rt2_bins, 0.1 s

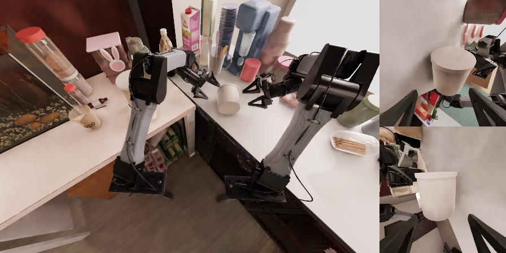R 377 -234 89, 12 82 -55, -2 -56 -83, 92. L 425 -70 78, -24 -83 -50, 4 -52 85, 92. Camera -75 -1 563, 51 5 -86, 6 -100 -3

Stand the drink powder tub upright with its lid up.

0 126 136 122 131 135 130 0 126 120 123 129 131 125 0
